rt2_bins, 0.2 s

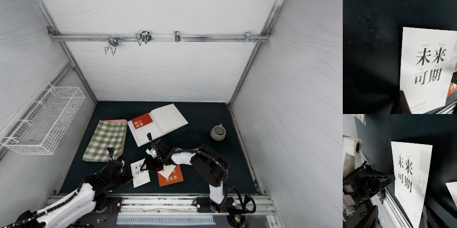R 173 86 54, -24 76 -60, 18 -58 -80, 62. L 138 174 13, 31 -45 -84, 28 -80 53, 0. Camera -106 -63 915, 63 0 -78, 0 -100 0

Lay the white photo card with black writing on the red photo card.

0 128 128 127 127 129 128 86 128 128 128 128 127 128 255
